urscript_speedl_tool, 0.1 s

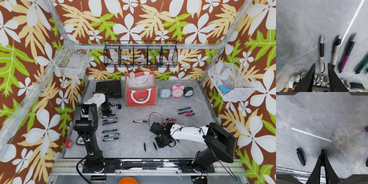R 167 888 241, 0 100 -1, 94 0 34, 9. L -238 867 463, -1 100 -1, 24 -1 -97, 27. Camera 901, 0 78 62, 100 0 0

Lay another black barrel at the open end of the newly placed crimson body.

speedl(in_tool([-0.001, 0.017, -0.100, 0.00, -0.04, 0.07]), a=5) # right
rq_move(249) # right
speedl(in_tool([0.000, 0.000, 0.000, 0.00, 0.00, 0.00]), a=5) # left
rq_move(180) # left
